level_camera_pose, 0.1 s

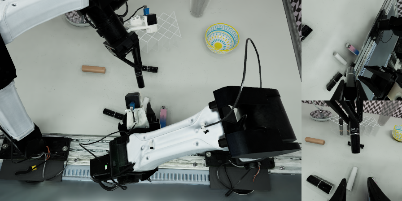R -20 591 219, 1 44 90, 99 -15 6, 36. L -35 541 329, 50 76 -42, 44 -64 -63, 19. Camera 699, 1 92 38, 100 -1 0
R495648305501544590599485506036 L491635332550576458544436437019

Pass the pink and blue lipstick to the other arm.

R499650306505557582599487503036 L489633343546584470553447434006
